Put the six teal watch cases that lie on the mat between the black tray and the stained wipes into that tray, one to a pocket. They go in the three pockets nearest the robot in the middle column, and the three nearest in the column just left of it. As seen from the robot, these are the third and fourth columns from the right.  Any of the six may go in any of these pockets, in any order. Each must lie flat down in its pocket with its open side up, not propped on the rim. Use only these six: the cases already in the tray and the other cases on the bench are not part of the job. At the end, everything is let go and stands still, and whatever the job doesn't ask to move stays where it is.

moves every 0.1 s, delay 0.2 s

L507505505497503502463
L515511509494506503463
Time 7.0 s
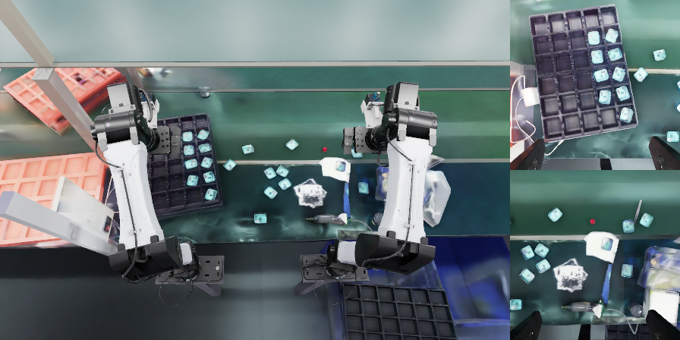C560 R575660358499590544600501502095 L436658356498589546600500503095

L530523519489512506480
L540532525486515507500
L547542530484516508500
L548546533484516509500
L546550534485516508500
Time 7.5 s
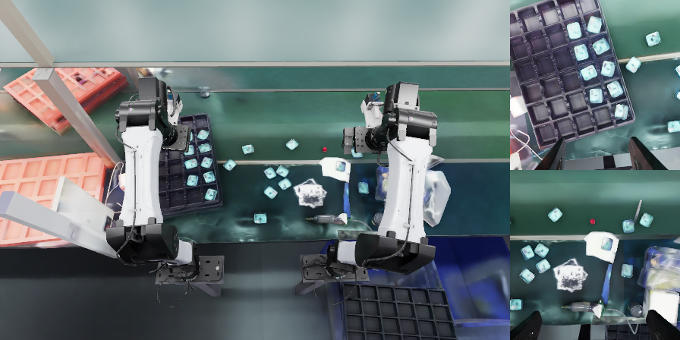C560 R575660358499590544600501502095 L449669364501595531598504483058

L545552535486517507500
L541557532487518505500
L540560529486520503500
L535565525490521502500
L532569522494522500500
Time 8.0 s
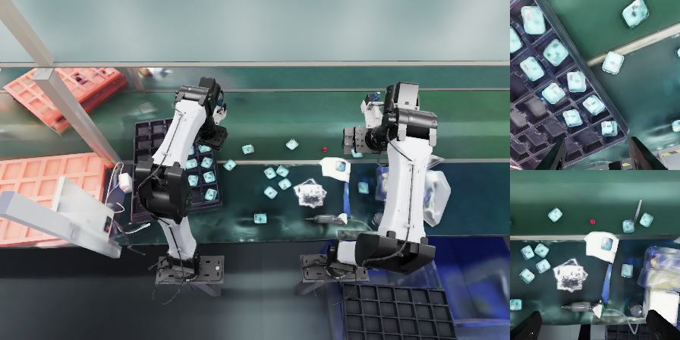C560 R575660358499590544600501502095 L468694378499600507591504458058

L524569515498521499500
L518570509500519499500
L512557506501514498500
L509542506502509498500
L507522506502506498500
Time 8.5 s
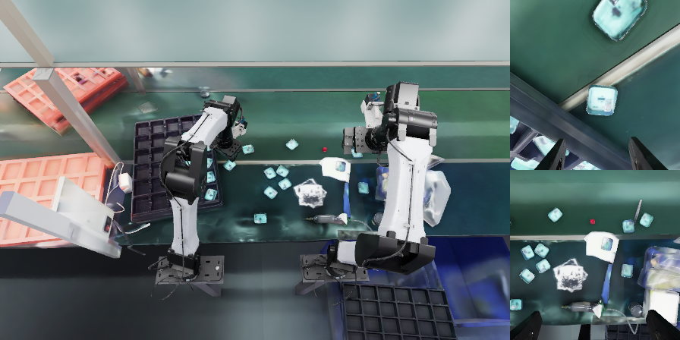C560 R575660358499590544600501502095 L475722383498600501579502438058

L506511503501504498500
L505507499499503499500
L503507495497502499500
L502507493496501499500
L502507492496501500500
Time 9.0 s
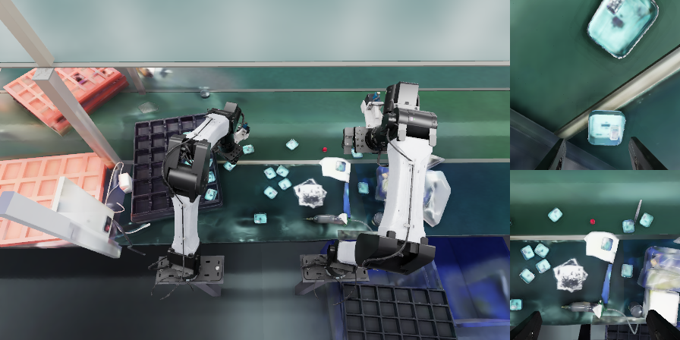C560 R575660358499590544600501502095 L476726386499600506576504436058

L502506492496501500500
L501505494497501500500
L501502496
L500501498
hold
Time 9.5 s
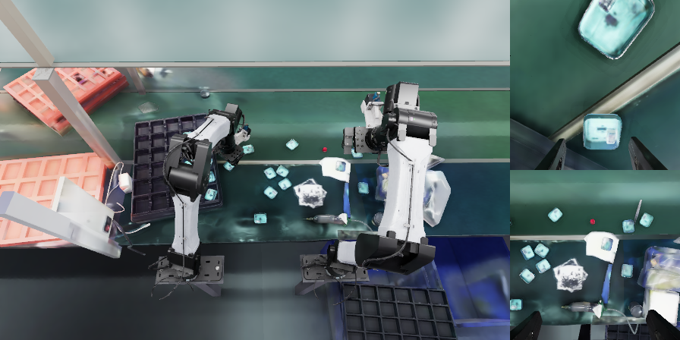C560 R575660358499590544600501502095 L477728385500600504576502435058

hold
L499505495498501501500
L499511491496503501500
L500510491497503501500
L500506495
hold
L501499503
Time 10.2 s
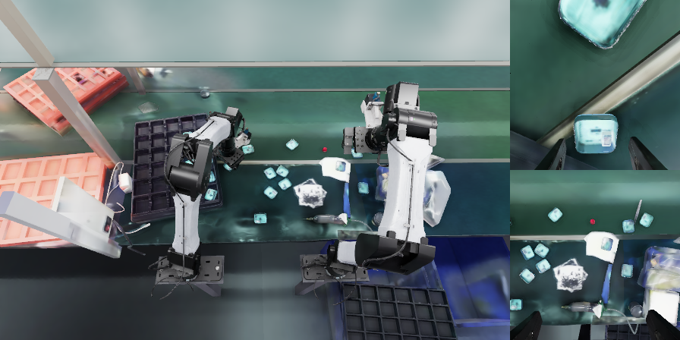C560 R575660358499590544600501502095 L477731382499600499574500433058

L501499503
L501498503
L501499503
L501499502
L501499502
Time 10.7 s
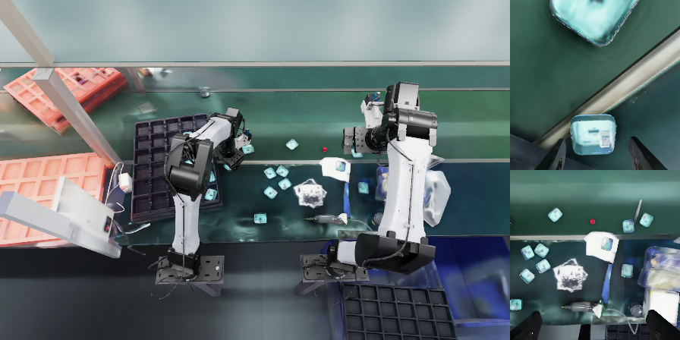C560 R575660358499590544600501502095 L477731382499600500574500433058

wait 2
L500502500499500500500
L499505499498499501500
L499506499
L499506498
L499506499498500501500
L499506499
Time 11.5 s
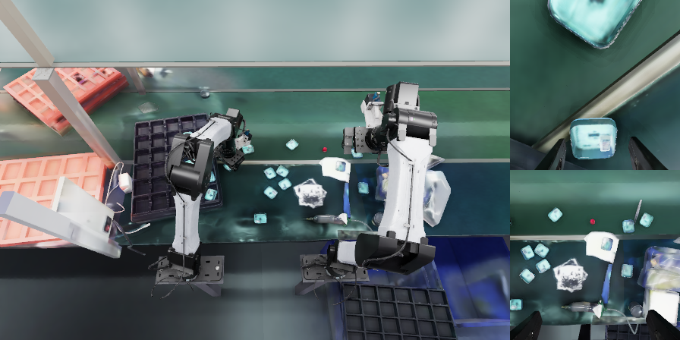C560 R575660358499590544600501502095 L477732382499600499574500432058

L499507498498499501500
L499507498
L499507498498499501500
L499508498
L498509497497500501500
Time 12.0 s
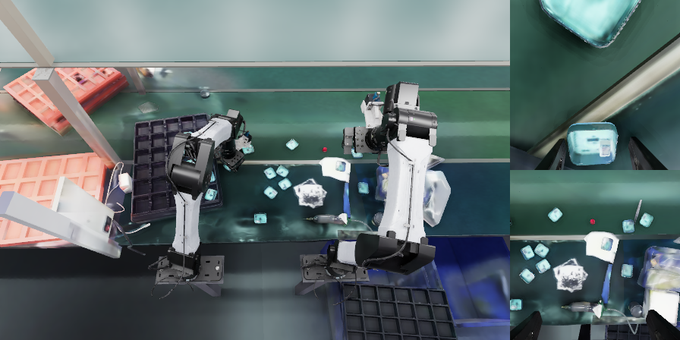C560 R575660358499590544600501502095 L477733382499600498574500432058

L500500500500500500500
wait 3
L500500500500500500460
L500499500500500500460
L500499499500500500462
L500499500500500500464
L499484499500500500464
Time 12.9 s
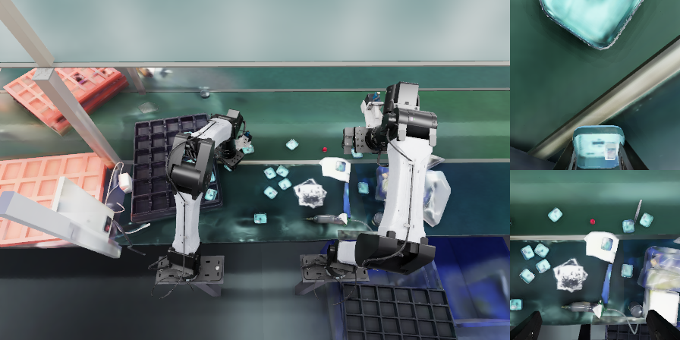C560 R575660358499590544600501502095 L477733382499600498574500432037

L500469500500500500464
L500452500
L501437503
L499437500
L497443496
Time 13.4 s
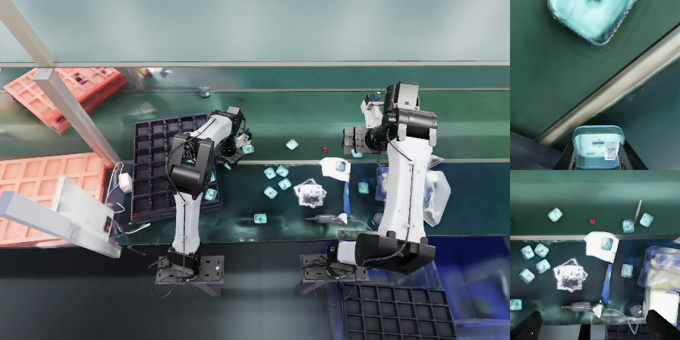C560 R575660358499590544600501502095 L477726383499600497574499432037

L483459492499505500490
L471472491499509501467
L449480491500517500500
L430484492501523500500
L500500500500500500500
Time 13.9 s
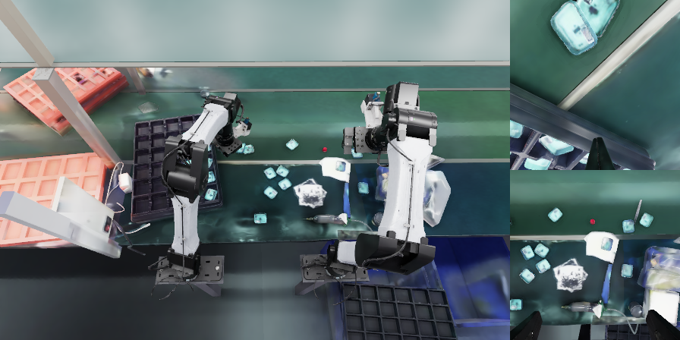C560 R575660358499590544600501502095 L472714382499600497569499427000

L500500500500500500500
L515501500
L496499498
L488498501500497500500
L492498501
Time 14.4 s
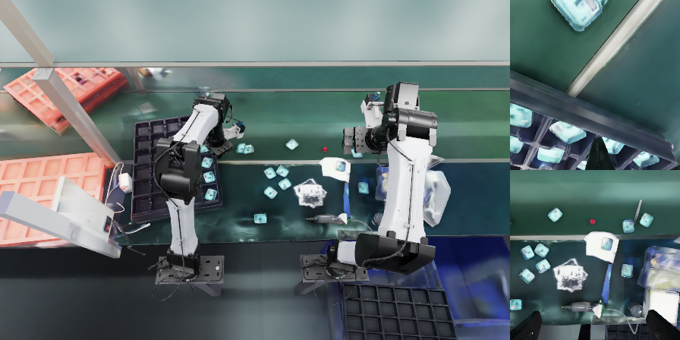C560 R575660358499590544600501502095 L467714381499600496564498423000

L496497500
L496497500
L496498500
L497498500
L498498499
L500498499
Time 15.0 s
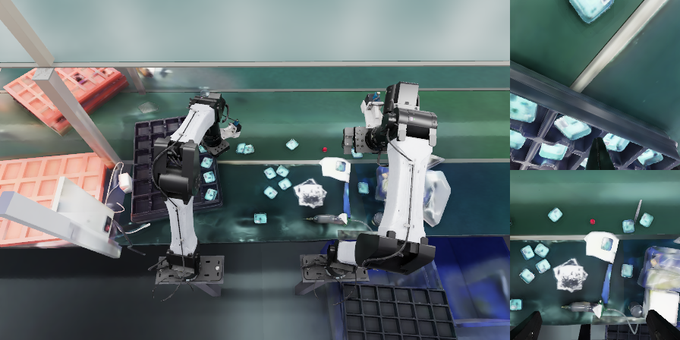C560 R575660358499590544600501502095 L465714381499600496565498424000

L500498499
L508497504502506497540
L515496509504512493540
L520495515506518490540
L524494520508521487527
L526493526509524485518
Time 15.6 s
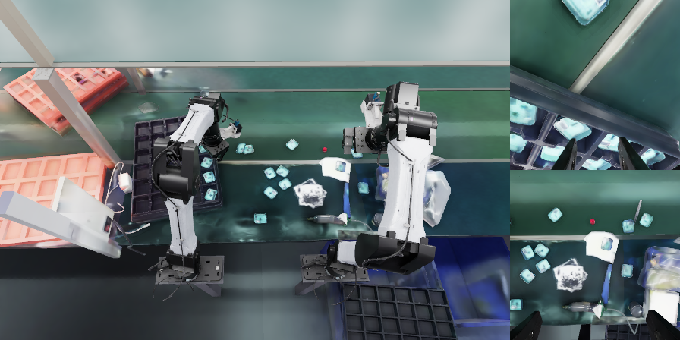C560 R575660358499590544600501502095 L467714381503600497559496420047

L528494530510527483506
L527499531510529483500
L525505529508529482500
L522510528508529482500
L521511527508529482500
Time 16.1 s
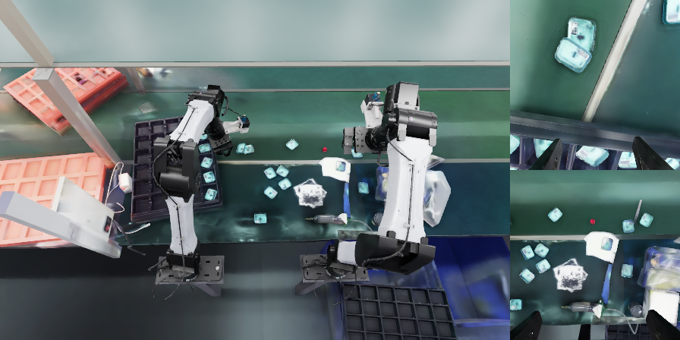C560 R575660358499590544600501502095 L474711390520598504531497405065

L520515525509528483500
L519518523509527483500
L517521519508525484500
L515523517507522485500
L511522515506517488500
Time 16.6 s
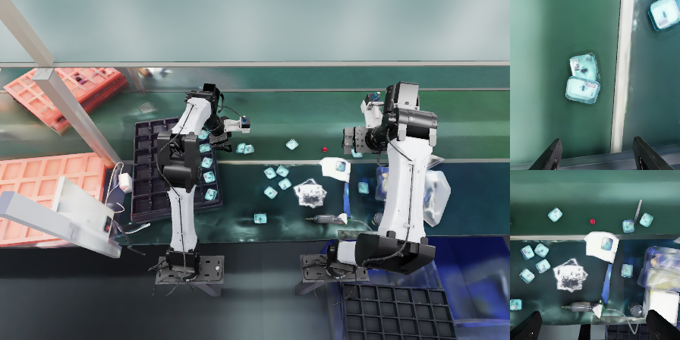C560 R575660358499590544600501502095 L478717398538592502500503400065

L509521513505513490500
L507517512504508493500
L505514511503505495500
L505509509502503496500
L505506508501502496500
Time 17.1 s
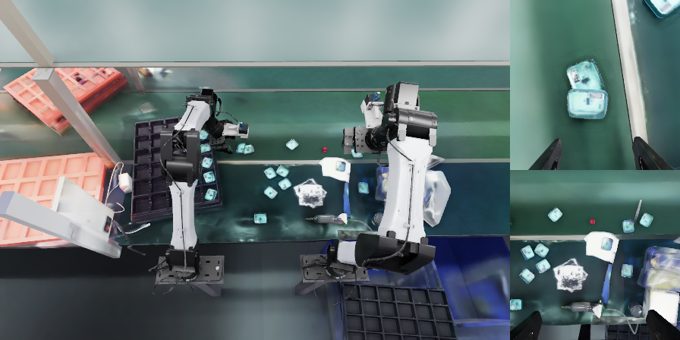C560 R575660358499590544600501501095 L479724400546589500485507401065

L505505507501501496500
L505505506500500497500
L504506504500500497500
L504506504499500497500
L504505503
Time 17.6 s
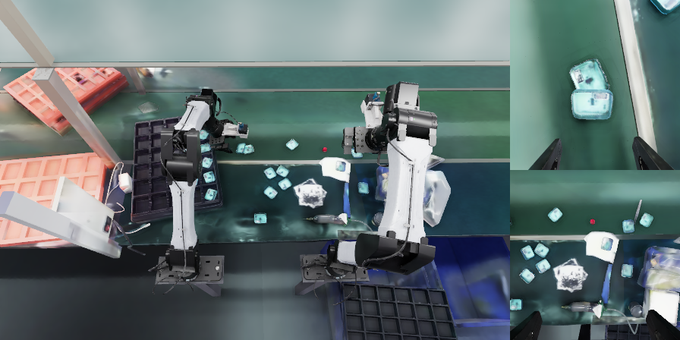C560 R575660358499590544600501501095 L480724402547588501484509402065

L503504502
hold
hold
hold
hold
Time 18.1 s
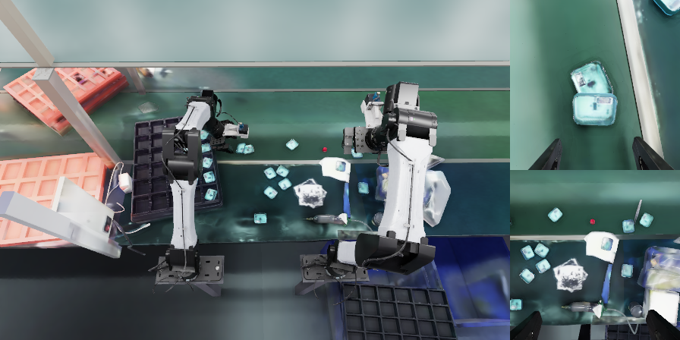C560 R575660358499590544600501501095 L481726402549587500484509402065

hold
L502499500501501500500
L506500500501501499500
L508500499501502499500
L511500498500503498500
L510501497500503498500
L511503497500503499500
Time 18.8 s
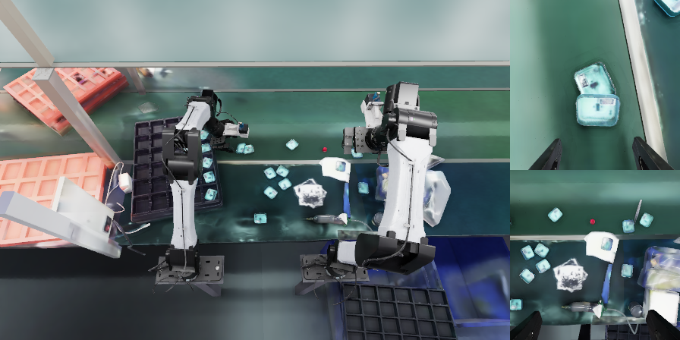C560 R575660358499590544600501501095 L481726403550587501484510402065

L511507496
L510509497
L509511496
L509513495
L508512495
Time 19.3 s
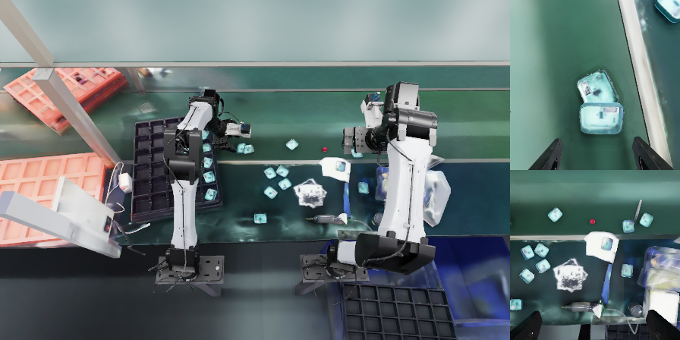C560 R575660358499590544600501501095 L483726404551586501482512402065

L508514493497501500500
L508515492496500500500
L507514492496500500500
L507513492496500500500
L507512492497500500500
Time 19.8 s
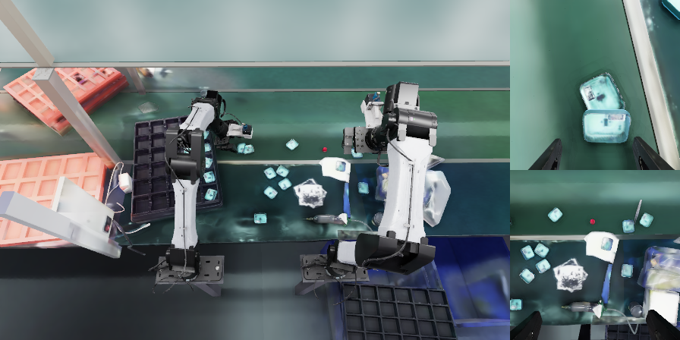C560 R575660358499590544600501501095 L485728404551586502482513403065

L505511492497500501500
L504510492497500501500
L504508492497500501500
L504508492497500501500
L504508492496500501500
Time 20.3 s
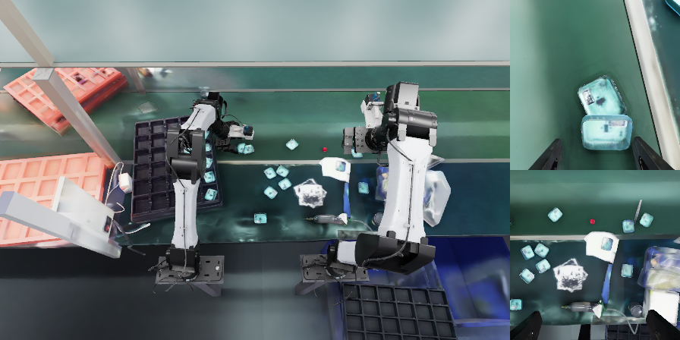C560 R575660358499590544600501501095 L486729404551586502481513403065

L503508491496500501500
L503506492497500501500
L501505494
L500502498
hold
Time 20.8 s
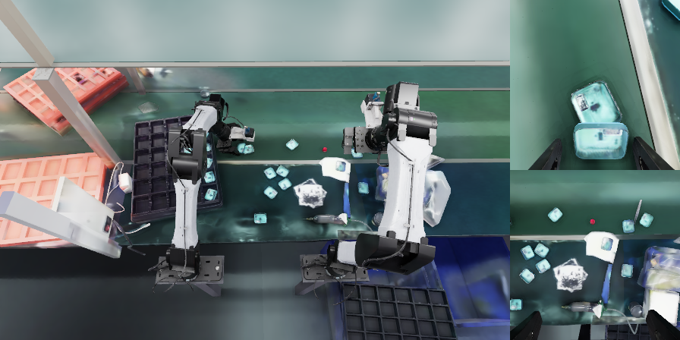C560 R575660358499590544600501501095 L487731402551586499481510402065

hold
hold
hold
hold
hold
L499499501
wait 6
L499499501500500500460
L499499501500500500460
L499499501500500500460
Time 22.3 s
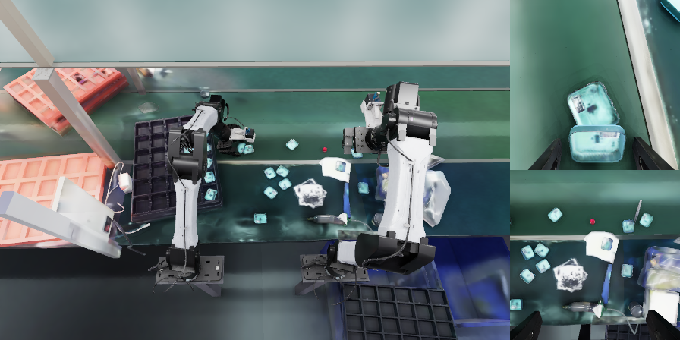C560 R575660358499590544600501501095 L487731402551586499481510402047

L499499501500500500460
L500499500500500500460
L500499500500500500460
L500488500
L500478500
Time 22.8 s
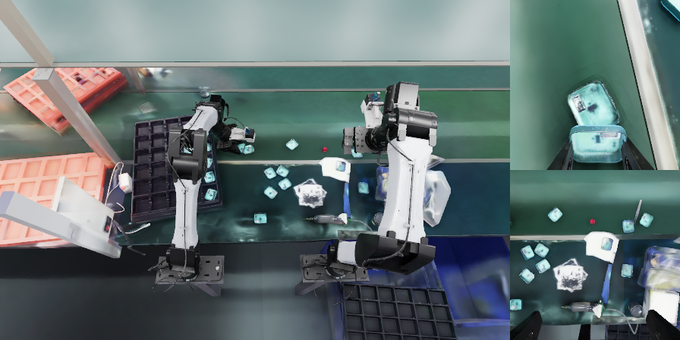C560 R575660358499590544600501501095 L487731402551586499481510402044

L500465500
L500457499
L498455496
L496456494
L482464487499497504490
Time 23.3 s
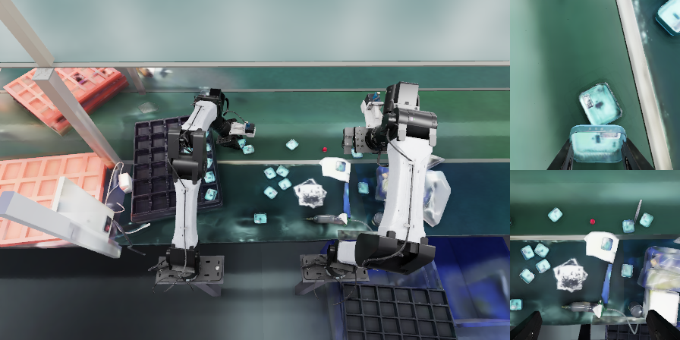C560 R575660358499590544600501501095 L487723404550586500481510402044

L470469482500494507490
L450475477501491512490
L437482475501488516490
L430489475500486518490
L429493476501486519490
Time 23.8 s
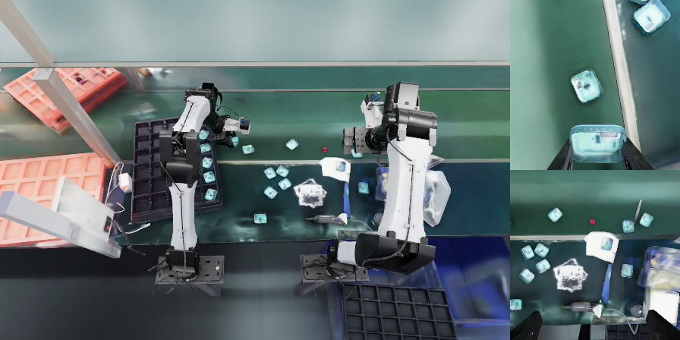C560 R575660358499590544600501501095 L476715397542591500487506401044

L430494477501487519490
L430494477500487520490
L430495478500487520490
L430497476499487520490
L435501476498488518490
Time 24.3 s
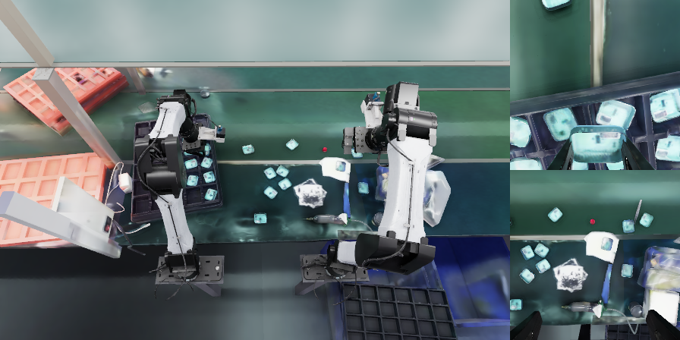C560 R575660358499590544600501501095 L449714386521598502504501400044

L440504478498489517490
L456505484499492514490
L469506489501495511490
L483502495502498507490
L491500498503499505490
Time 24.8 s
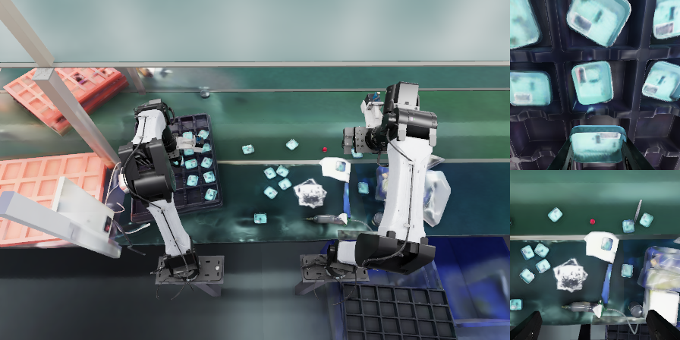C560 R575660358499590544600501501095 L428718377503600497518496402044

L494496500503499503490
L495495499503499502490
L496494498503499502490
L497494498502499502490
L497494497
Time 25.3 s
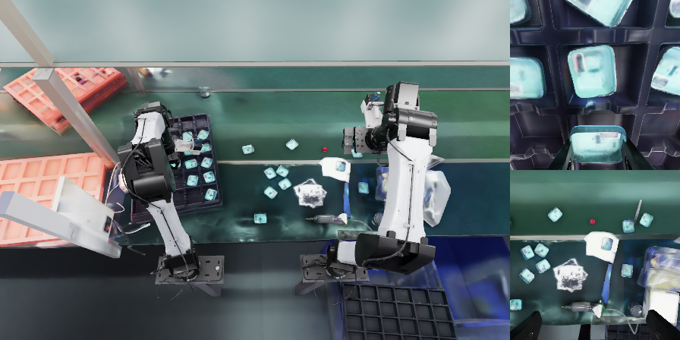C560 R575660358499590544600501501095 L427719378501600498518497402044

L497494497
L498494497
L498496499
hold
hold
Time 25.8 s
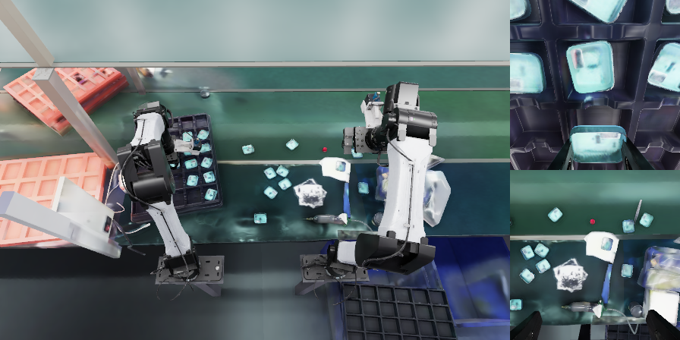C560 R575660358499590544600501501095 L426718377499600499518499402044

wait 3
L499506499
L497511498
L497511497
L498507499
L500503501
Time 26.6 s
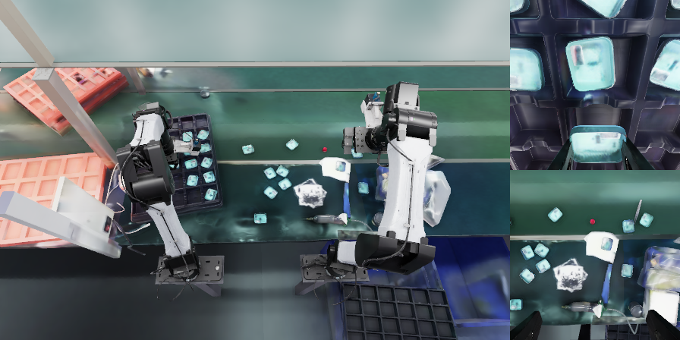C560 R575660358499590544600501501095 L426720376499600499519499402044

L501502501
L501502500
hold
hold
L501503500
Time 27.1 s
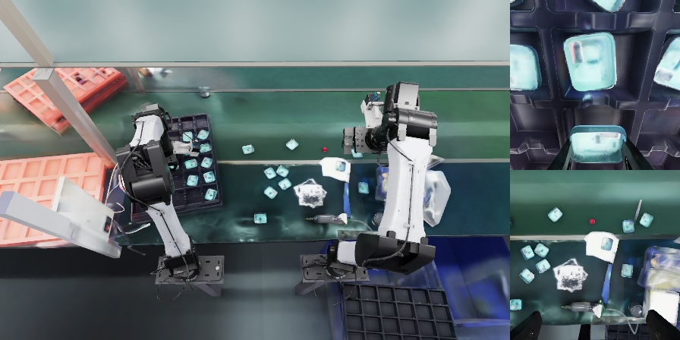C560 R575660358499590544600501501095 L425720376499600499520500402044

L501505500
L501507500
L501509500
L501510501
L501510501
L501511501
L501512500
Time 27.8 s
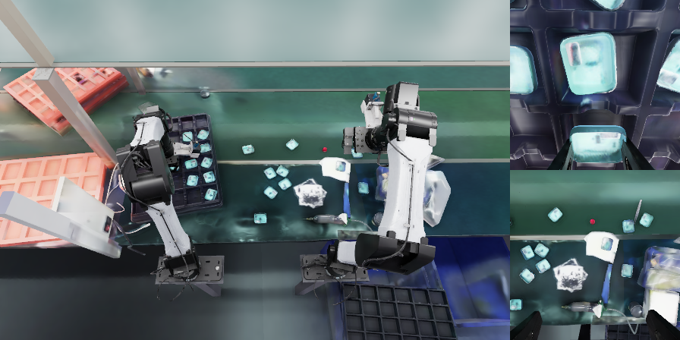C560 R575660358499590544600501501095 L425722376499600500520500402044

L501510500
L501509500
L501508500
L501508500
L501508499
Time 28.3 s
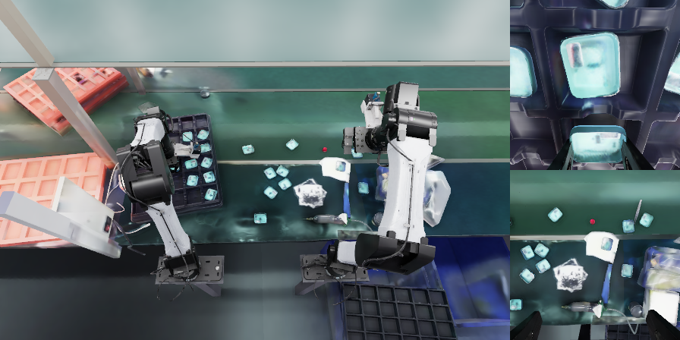C560 R575660358499590544600501501095 L425723377498600501520501402044

L501507499
L501507499
L501504499
hold
hold
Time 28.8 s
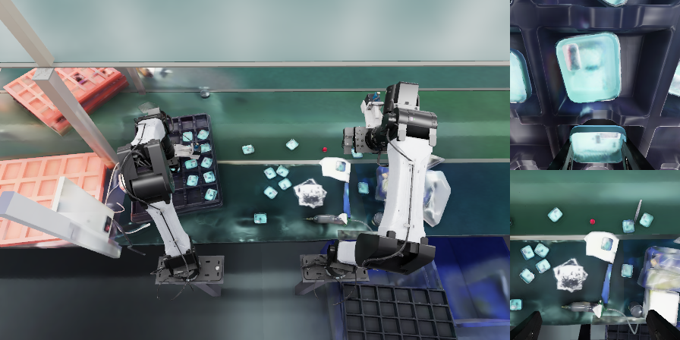C560 R575660358499590544600501501095 L425725376499600499519499402044

hold
L500499500500500499514
L500499500500500499505
L501492500
L501484500
L503475499
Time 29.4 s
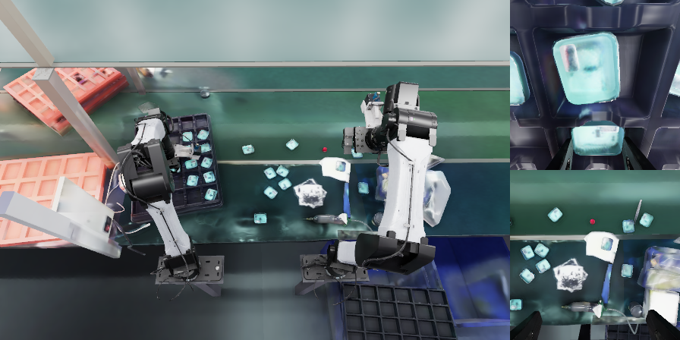C560 R575660358499590544600501501095 L425725376499600499518499402046

L505466498
L521465488501501499500
L536465477
L558468463502502500514
L572475453501503499514
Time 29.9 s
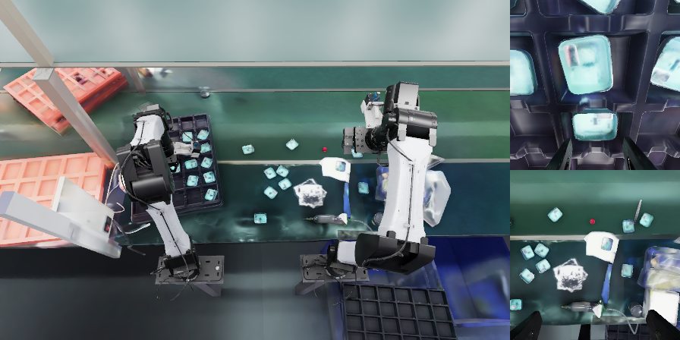C560 R575660358499590544600501501095 L429718374499600498516498401047

L576484448500502499508
L575490450501500499500
L573493451501498499500
L573493452502496499500
L573498454502495499500
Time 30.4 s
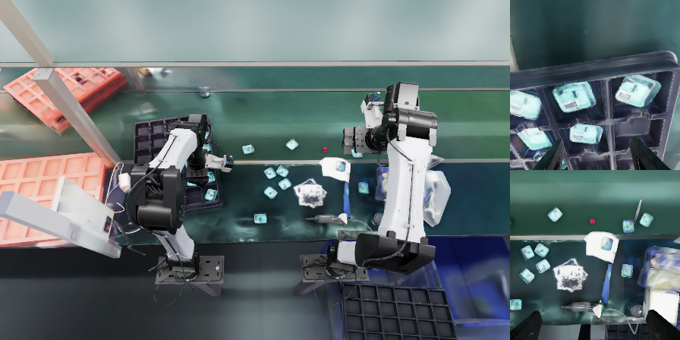C560 R575660358499590544600501501095 L461713356498600498504498400061

L573504454502495499500
L571516455502494498500
L570524458503493498500
L558530468503492497500
L549534477502492497500
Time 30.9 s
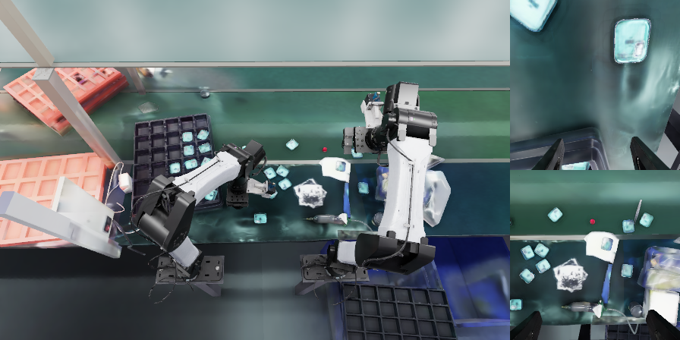C560 R575660358499590544600501501095 L492717336497600498496498400061

L532528490503492497500
L521521499503492496500
L513510503503494496500
L508503503502496496500
L506500502502497497500
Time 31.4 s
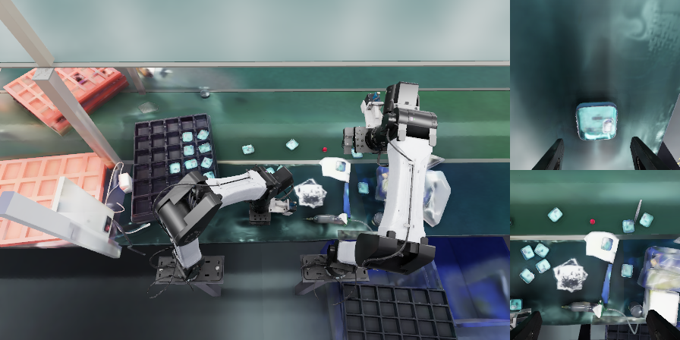C560 R575660358499590544600501501095 L504728330497600499500499400061

L504500500501498498500
L503500500
L503500500
L502499499
L502499499
